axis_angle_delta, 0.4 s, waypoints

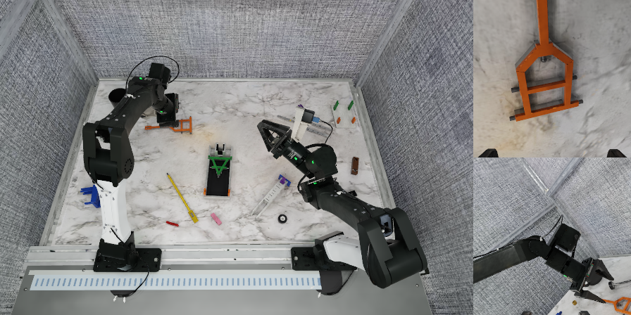R 305 -104 295, 61 75 26, 70 -35 -62, 30. L 490 189 90, 29 -19 -94, 96 6 28, 69. Camera -144 -15 923, 48 -2 -87, -1 -100 2

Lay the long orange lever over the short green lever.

right position: 0.1 0.0 0.0; rotation: 0.39 -0.09 0.92 0.4; gripper: 2.9
left position: 0.1 -0.8 -0.9; rotation: -0.72 0.64 0.25 3.5; gripper: 6.9
